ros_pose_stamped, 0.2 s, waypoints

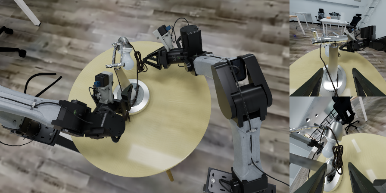R 367 3 114, -12 97 -23, 78 -5 -63, 53. L 197 41 189, 96 -8 -26, -6 -99 10, 70. Camera -61 -193 774, 37 22 -90, 27 -95 -13
right_pose: {position: {x: 0.3668, y: 0.0032, z: 0.1138}, orientation: {x: -0.688, y: -0.374, z: -0.225, w: 0.580}}
right_gripper: {position: 0.0531}
left_pose: {position: {x: 0.1975, y: 0.0414, z: 0.1888}, orientation: {x: 0.795, y: 0.007, z: 0.605, w: 0.056}}
left_gripper: {position: 0.0703}

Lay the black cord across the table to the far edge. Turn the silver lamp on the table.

right_pose: {position: {x: 0.3649, y: 0.0186, z: 0.1098}, orientation: {x: -0.689, y: -0.365, z: -0.217, w: 0.587}}
right_gripper: {position: 0.0528}
left_pose: {position: {x: 0.2146, y: 0.0510, z: 0.1730}, orientation: {x: 0.787, y: -0.017, z: 0.617, w: 0.004}}
left_gripper: {position: 0.0686}
